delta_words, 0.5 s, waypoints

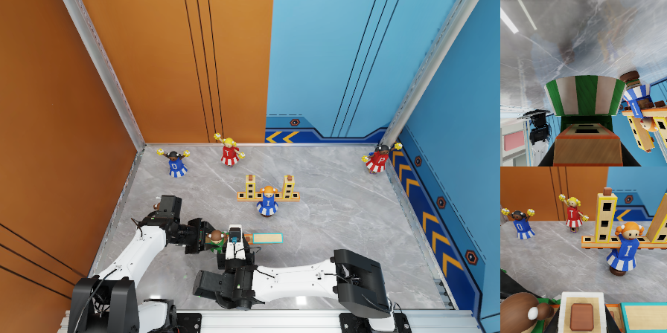R -38 729 335, 0 26 96, 100 0 0, 31. L -109 782 350, 73 66 17, 0 -25 97, 40. Camera 883, 0 77 64, 100 0 0

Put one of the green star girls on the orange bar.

R down 1 tipaway 0 close 31 L left 2 down 2 away 1 tipleft 1 open 31
